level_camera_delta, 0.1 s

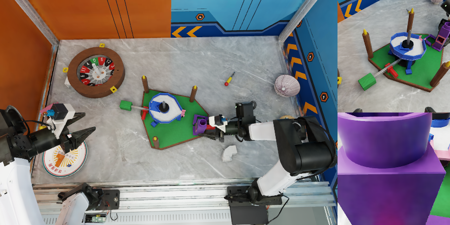R 135 789 228, -97 26 3, 3 0 100, 36. L -243 566 185, 70 45 56, 63 -2 -77, 54. Camera 837, 0 93 36, 100 0 0

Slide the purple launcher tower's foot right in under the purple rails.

R500500500500500500494 L500500500
